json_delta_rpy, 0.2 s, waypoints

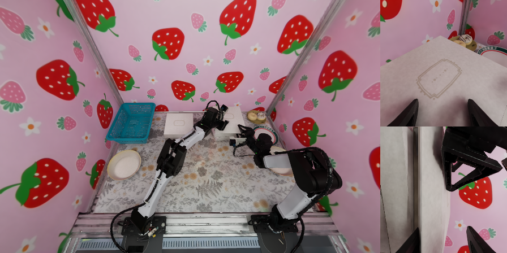R 461 -216 140, 92 36 -13, 14 1 99, 57. L 544 -134 146, 60 -70 -39, -76 -65 0, 64. Camera -51 89 798, 64 -1 -77, -1 -100 0

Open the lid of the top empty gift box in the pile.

{"right": {"position": {"x": 21.6, "y": 11.5, "z": 7.7}, "rotation": {"roll": 0.5, "pitch": -4.6, "yaw": 0.0}, "grip": 0.49}, "left": {"position": {"x": -3.1, "y": 0.8, "z": -9.4}, "rotation": {"roll": 1.1, "pitch": 1.1, "yaw": -0.2}}}
